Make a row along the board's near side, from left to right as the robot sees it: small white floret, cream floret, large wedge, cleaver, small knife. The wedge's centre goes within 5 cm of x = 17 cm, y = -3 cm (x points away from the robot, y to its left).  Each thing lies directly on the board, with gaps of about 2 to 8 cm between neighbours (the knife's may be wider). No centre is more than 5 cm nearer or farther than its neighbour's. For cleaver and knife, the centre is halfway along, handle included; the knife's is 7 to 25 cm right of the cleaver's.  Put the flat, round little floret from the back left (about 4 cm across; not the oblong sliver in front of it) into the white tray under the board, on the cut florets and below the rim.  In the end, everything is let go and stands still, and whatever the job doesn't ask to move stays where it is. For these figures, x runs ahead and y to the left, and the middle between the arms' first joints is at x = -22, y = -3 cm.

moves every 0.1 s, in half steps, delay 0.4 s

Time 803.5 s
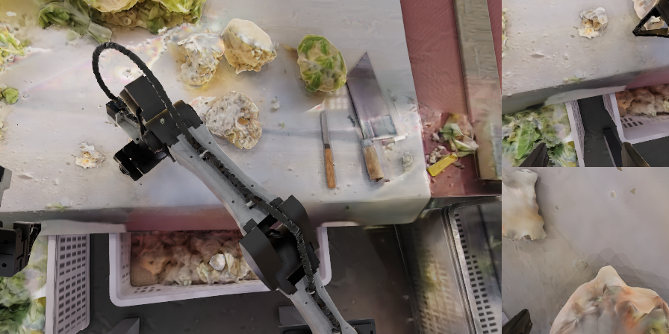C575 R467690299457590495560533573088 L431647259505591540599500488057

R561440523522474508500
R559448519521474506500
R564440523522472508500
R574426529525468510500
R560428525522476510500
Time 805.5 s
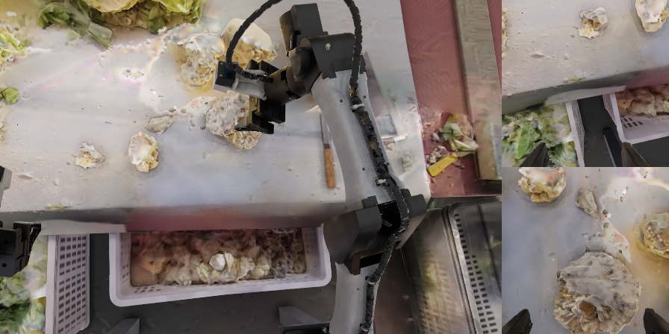C575 R518660319445584500502502600088 L431647259505591540599500488057

R534524502512476504500
R529518503512480504500
R530516504511482506500
R529518503509486505500
R530518504506490505500
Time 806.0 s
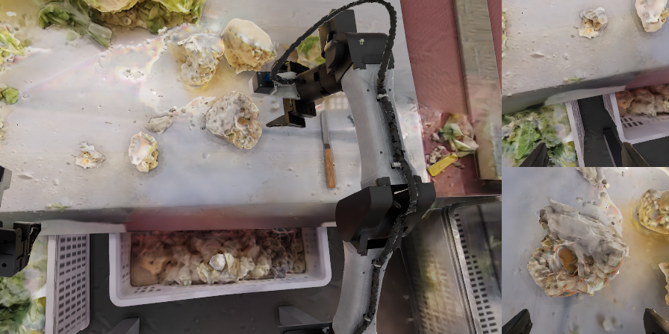C575 R533667324443582499486492599088 L431647259505591540599500488057

R526512503505492504500
R520510504505494504500
R520510504503494503500
R521504506505496504500
R522504505505496504500
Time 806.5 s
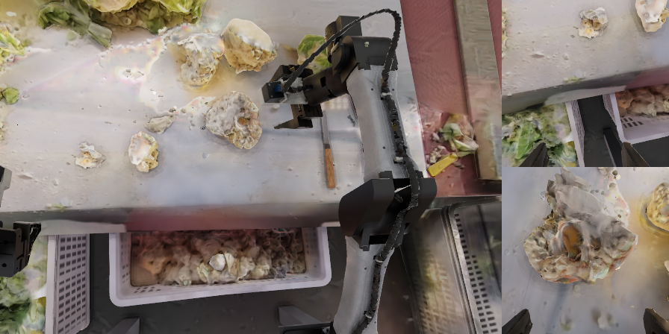C575 R536671324441581497476486596088 L431647259505591540599500488057

R519498502
R514494501
R510492500
R508492499
R508492499
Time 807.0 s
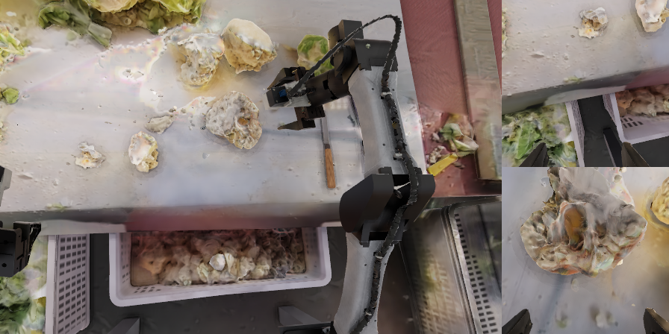C575 R539675325441580497472483594088 L431647259505591540599500488057

R508492499
R508494499
R506494499
R501494498
R498494499
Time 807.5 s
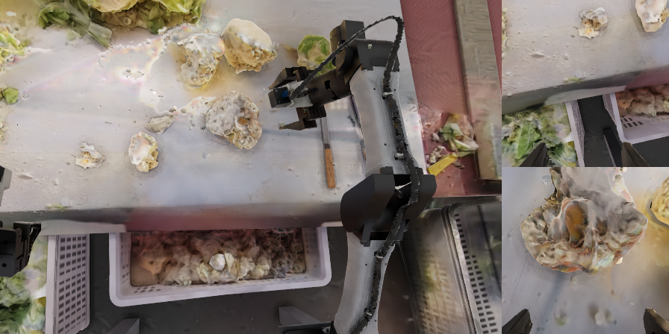C575 R539675326440580497471482594088 L431647259505591540599500488057

R498496499
hold
hold
hold
R490528497497496495500
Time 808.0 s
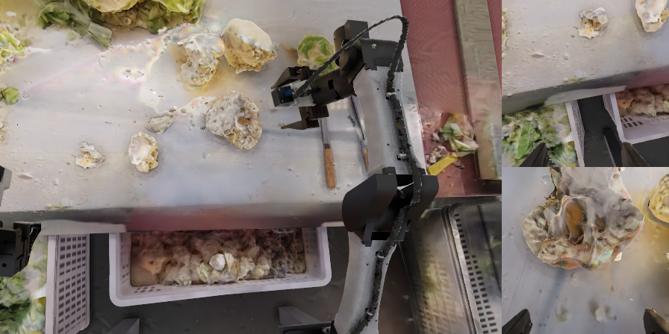C575 R540674326440580498472482594088 L431647259505591540599500488057

R481556495495492491500
R477584494493490487500
R469604493491486482500
R478584495493488484500
R478564495497492485500
R477540500502496488500
R468522498503498490500
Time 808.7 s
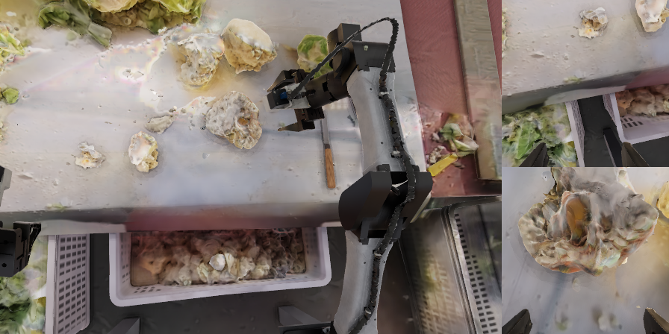C575 R538679325441580494470485594088 L431647259505591540599500488057

R455510495502498491500
R450498488502498491500
R451498478502496491500
R452498464502492491500
R451496453503486493500
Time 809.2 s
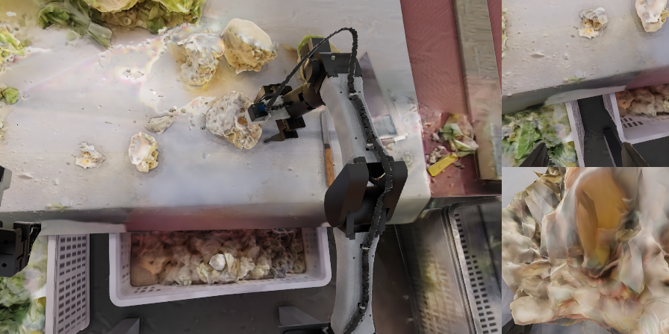C575 R532692322444582486465492593088 L431647259505591540599500488057

R450496447503484493500
R453496447505482494500
R468494464507486495500
R472494467507486495500
R475494470507488495500
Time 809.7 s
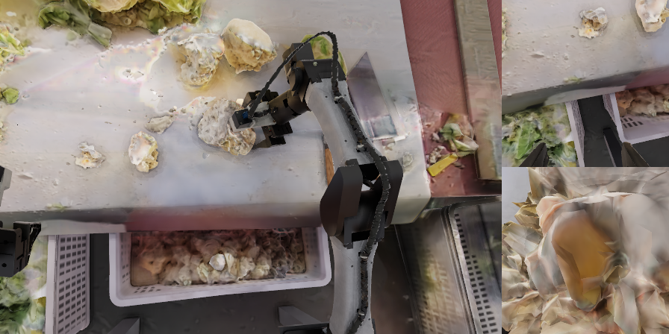C575 R524692317446583484463494593088 L431647259505591540599500488057

R474494466507486495500
R477494468504488495500
R477494471504488495500
R480494474504488495500
R481494472504488495500
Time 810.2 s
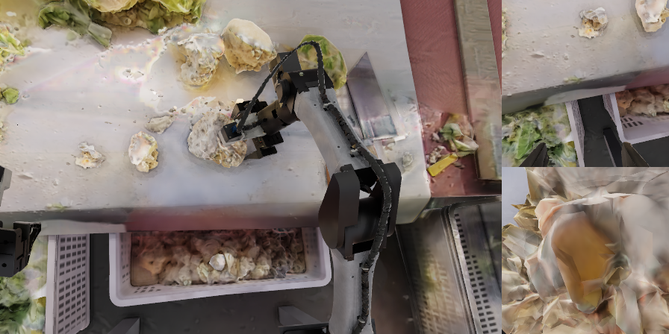C575 R519692311447583482458493591087 L431647259505591540599500488057

R481494469504488495500
R480494468504488495500
R481494469504488495500
R485494475504490495500
R488494480504492495506
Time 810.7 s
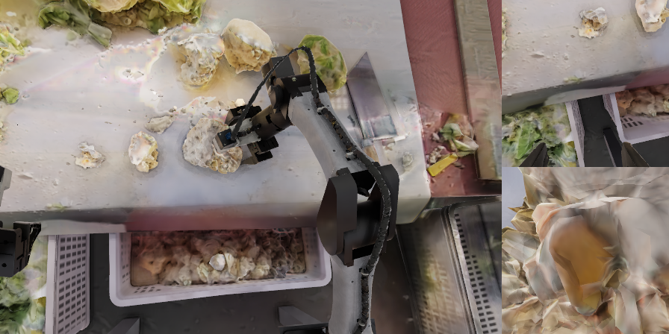C575 R516692307447583481455493589087 L431647259505591540599500488057

R491494482502492494506
R493494484502492494500
R494494485502494494500
R496494486502494494500
R496494486502494494500
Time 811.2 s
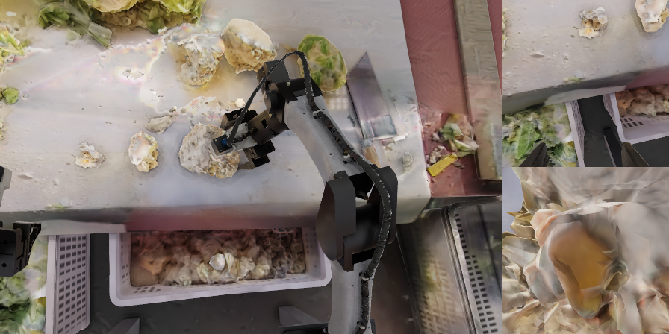C575 R514692305448583479453492588091 L431647259505591540599500488057

R498494490503496497500
R501494496
R503494500
R503494505
R502494504
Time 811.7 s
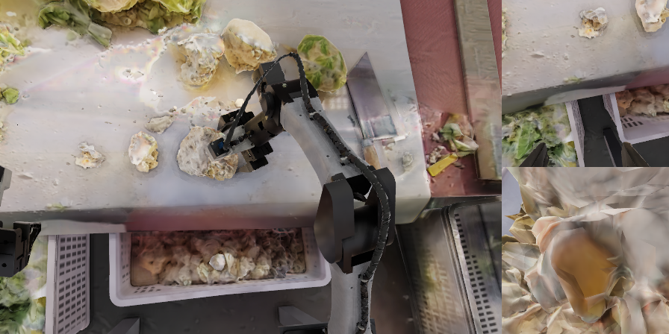C575 R513692303450584479451493587093 L431647259505591540599500488057

R502494504
R502494504
R501494506
R501496506
R501496506
R501496506
R501496506
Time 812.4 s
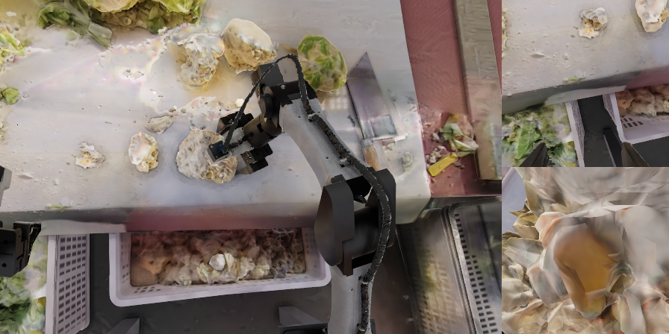C575 R513692302451584478450493586093 L431647259505591540599500488057

R501496506
R499496504
R499496504
R497496503
R499496504
R499498504
R497498503
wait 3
R526492516500506500500
R551486529500512500500
R553486527500512500500
R567488516495524496500
R570488500491532495500
R573486492488542493500
R576488492488548490500
R578494496487552487495
R578500496486554486495
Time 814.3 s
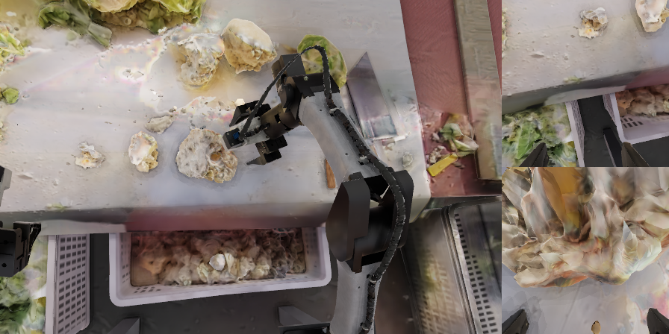C575 R522688308449585485458491590093 L431647259505591540599500488057

R579502497484554485493
R581504499484554485500
R582504497485556483495
R583506495485556483500
R583504495485556483500
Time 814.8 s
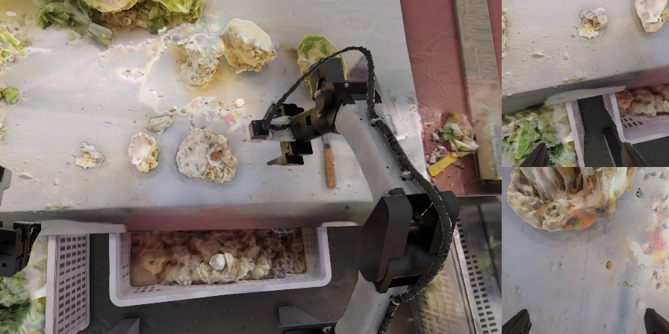C575 R536681307449586494486498599088 L431647259505591540599500488057

R584504498485556483500
R585506497484556485495
R583506495484556485495
R583506493484556485495
R584506491484556485500
